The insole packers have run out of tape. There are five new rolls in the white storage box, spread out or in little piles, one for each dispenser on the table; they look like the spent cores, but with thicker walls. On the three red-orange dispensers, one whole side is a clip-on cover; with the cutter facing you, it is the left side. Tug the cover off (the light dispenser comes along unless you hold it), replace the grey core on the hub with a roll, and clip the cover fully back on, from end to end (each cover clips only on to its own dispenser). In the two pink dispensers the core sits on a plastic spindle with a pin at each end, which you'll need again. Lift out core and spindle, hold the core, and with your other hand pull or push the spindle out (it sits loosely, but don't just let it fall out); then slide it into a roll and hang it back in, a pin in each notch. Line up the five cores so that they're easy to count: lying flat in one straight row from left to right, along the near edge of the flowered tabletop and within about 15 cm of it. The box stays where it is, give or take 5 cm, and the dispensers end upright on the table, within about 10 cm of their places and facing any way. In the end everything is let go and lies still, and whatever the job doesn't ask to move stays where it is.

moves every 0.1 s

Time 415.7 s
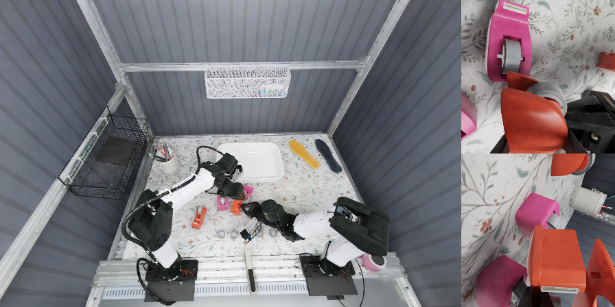C551 R508704339431545556451413510009 L507694343546589499581458459047

L498516499499500504490
L497516499498500504490
L496515499498500504490
L496515499498500504490
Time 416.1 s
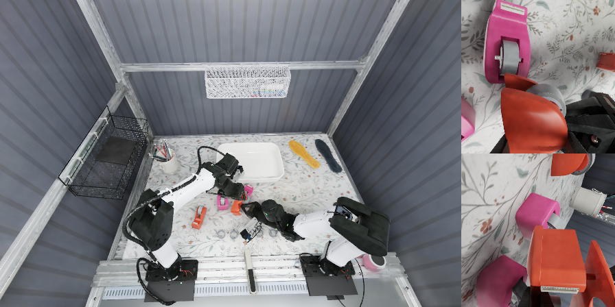C551 R508704339431545556451413510009 L508695343546589499581458459047

L496514499498500504490
L496513499498500504490
L495512498498500504490
L496508499
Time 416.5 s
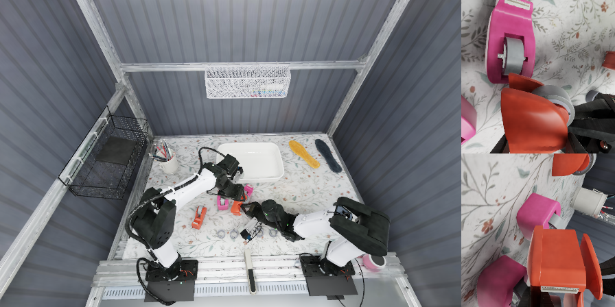C551 R508704339431546556451414510009 L507697343544590498582459460047

L497504499
R499498500 L498503500
R499498501 L499502499
R499498501
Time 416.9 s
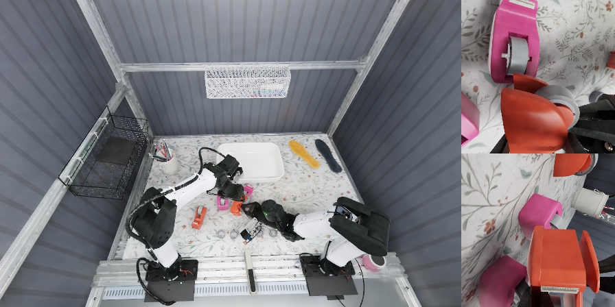C551 R508705338431546556450414510009 L507698343543590498582460460047

R499498501
R499498500
R499498501
R499498501
R499498501
R499497500
R499497501 L499500498500500499490
R499497501 L497500498
R499497501 L498500498
R498496501 L499497500
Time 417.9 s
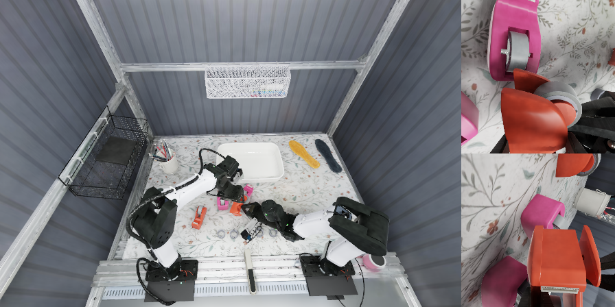C551 R508705338431547556450414511009 L506699342543590497582460460047

R498495501 L500499501
R498495501 L502502501
R497493501 L503505501
R495489501 L504507501
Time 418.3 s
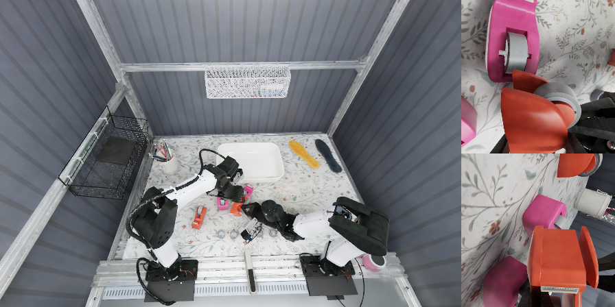C551 R508706338432548555449415511009 L507700342544590497582459459047

R494486502 L503506501
R492482503 L502504501
R492481503502500503492 L501503501
R492480502502499503492 L502502501
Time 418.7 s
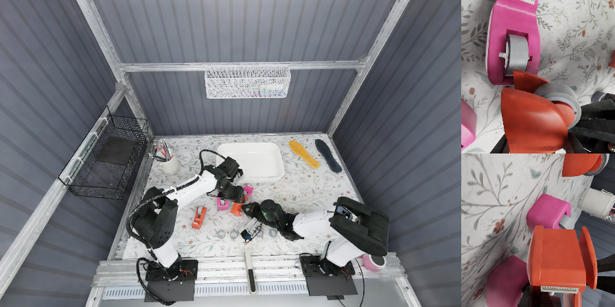C551 R509706339433550555447416512009 L507700342544590498582459459047

R492480502502499504492 L499498500
R492481502503499505492 L497495500
R492481502503499505492 L496493500
R492481502503499505492 L496493500
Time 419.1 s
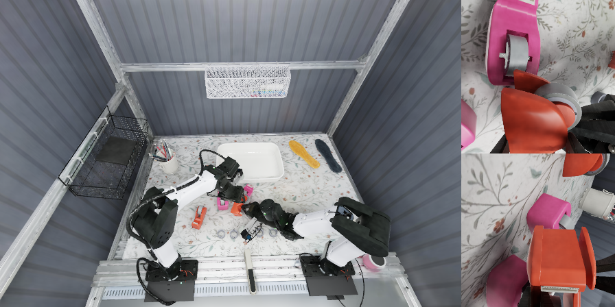C551 R509706339434550555447416513009 L507700342544590498582459460047

R493484502503499505492 L497492501
R495488502503499505492 L497493501
R496493502503499505492 L496493501
R497495502503499505492 L496494501
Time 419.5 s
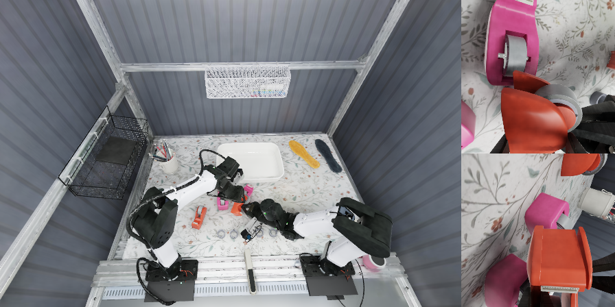C551 R509705339434550555447416512009 L507700342544590498582459460047

R497495502503499505492 L496494501
R498495501503499504492 L497494501
R499498501502499503492 L498497501
L499498500
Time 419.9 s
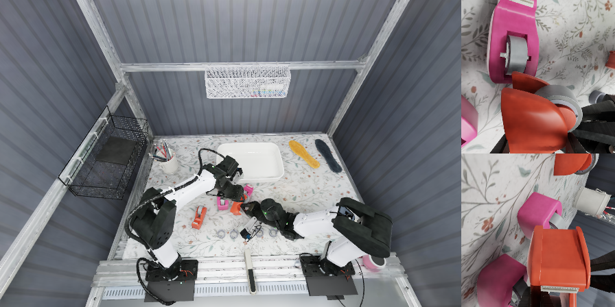C551 R508704339432548556449415511009 L507699342544590498582459460047

L499499500
hold
hold
R500502499
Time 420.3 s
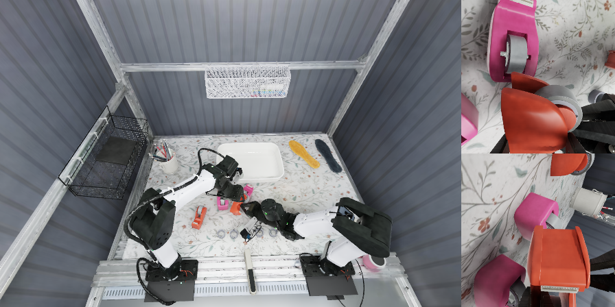C551 R507703339431546556450414510009 L507698342544590498582459460047

R500503499
R501503499
R501503499
R501502499
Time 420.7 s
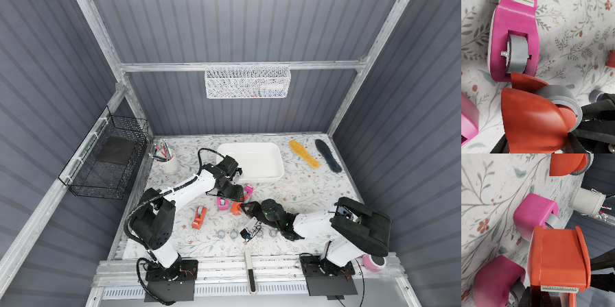C551 R507703339431545556451413509009 L506698342544590498582459459047

R501502499
R501502499 L500501501500499500514
R501502499 L500501501500499500514
R501502499 L501501501500499500513
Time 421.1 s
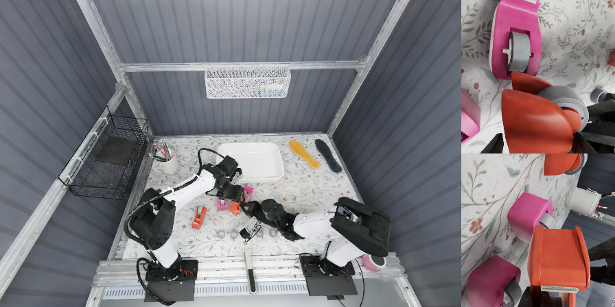C551 R507702339430543556452412508009 L506699342543590498582460460059

R503507498498500497492
R503507498498500497492
R503507498498500497492
R503507498498500497492 L498494501
R503507498498500497492 L495488501
R503507498498500497492 L492483500
R503506499 L490477499
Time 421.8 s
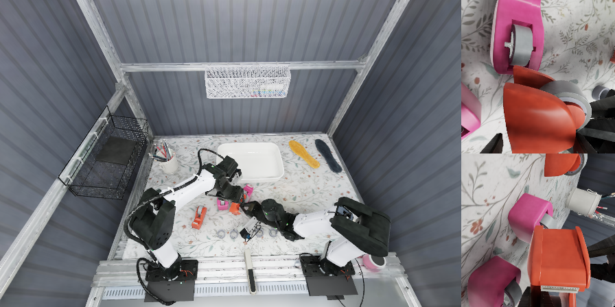C551 R507702339429544556452413508009 L505699341541591496583460461059

R504501499494504499492 L482472493502499498500
R505495500490507500492 L474469486503498497500
R505489501487510502492 L467470478503497498500
R503489503489509502492 L475480480
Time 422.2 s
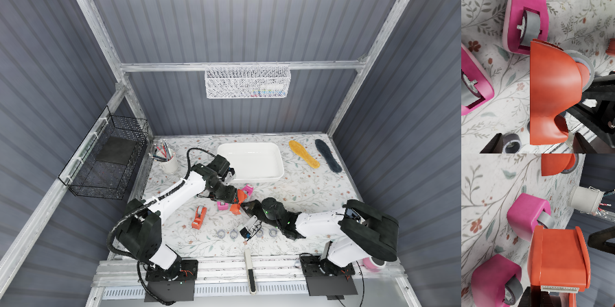C551 R507699339430546555454412516009 L497691337543590499584460462059

R504492504488510501492 L475486478500499499500
R507496502485511500492 L472489477500498499500
R508494502484513500492 L465487471500497499500
R507494503488511501492 L476485479
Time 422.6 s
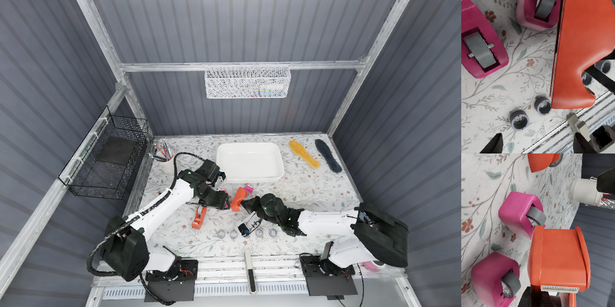C551 R508695339433550555459414529009 L488688330542591501585461465059

R508491503485513501492 L479488489501498498500
R510490502481515502492 L479495496499496499500
R511485503480517502492 L488503511499496499500
R511482504480518503492 L503505522500497498500
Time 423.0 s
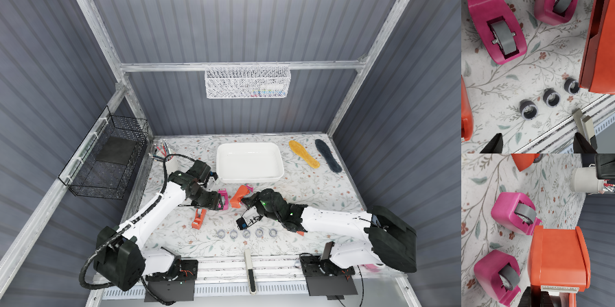C551 R508689340436555554466417545009 L482688330541591502587462470059

R512490503482516502492 L513506527
R515495503482516501492 L518505537502498497500
R517496503481517500492 L521501544505497495500
R515493503484516501492 L520498543506497495500
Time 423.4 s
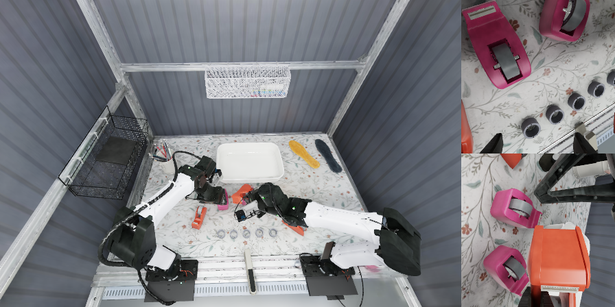C551 R511686341442562552476425562009 L486694338540592500588462471059

R515487504483518503492 L514495531505497495500
R517486504481519503492 L508492519504498496500
R520484505479521503492 L505489512504498496500
R521484505479522504492 L504489509503498496500
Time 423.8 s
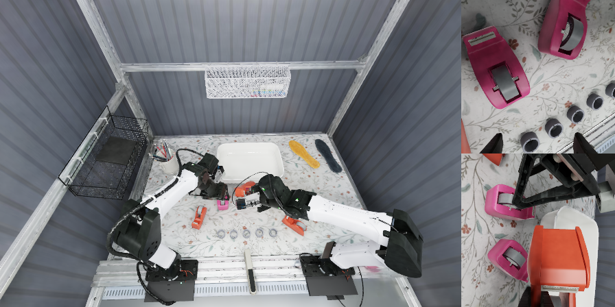C551 R514679344447567552492435576009 L488695342541591501588461472059

R523487503478523504492 L503490509503498497500
R524490501477522504492 L503490508503499497500
R525492501477522504492 L503491507503499497500
R525492501477522504492 L503494504502500497500
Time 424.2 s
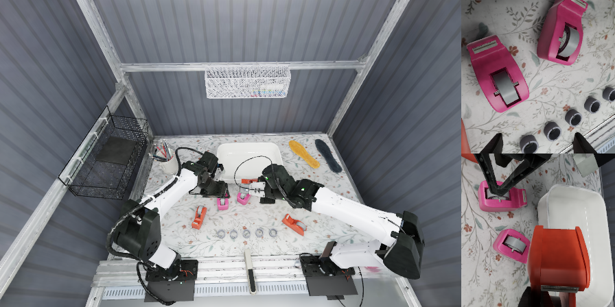C551 R520674347454573550513450585009 L489693344542591504588461472059

R525495500477522503492 L502496501
R524497500477522503492 L502497500
R524501501477523503492 L501497500
R525505501477523502492 L501498500
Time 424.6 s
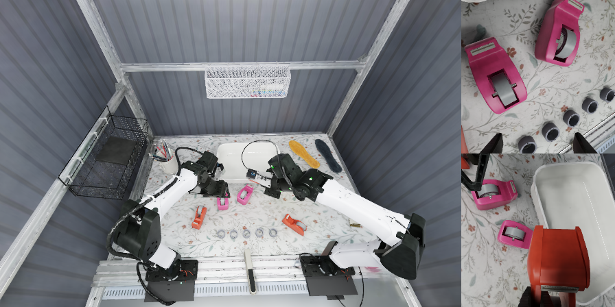C551 R528669349459578547535466587009 L489693345543590504587460472059

R525508501477523502492 L500498500
R525508501478523502492
R524509501478523503492
R524509502479523503492
